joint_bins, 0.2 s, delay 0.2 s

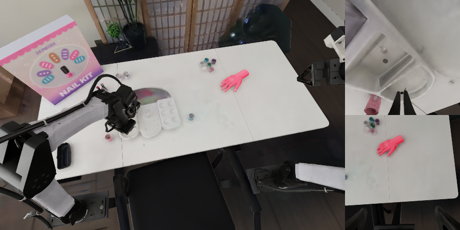R joints -14 76 100 -85 -6 -10, 269 -445 326, 49 0 -87, -2 -100 -1, 92. L joints -34 111 78 -58 0 4, 291 210 47, -1 2 -100, -60 -80 -1, 3. Camera 14 39 724, 43 -6 -90, -14 -99 0

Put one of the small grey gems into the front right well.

128 128 128 128 128 128 255 122 132 138 123 129 122 1
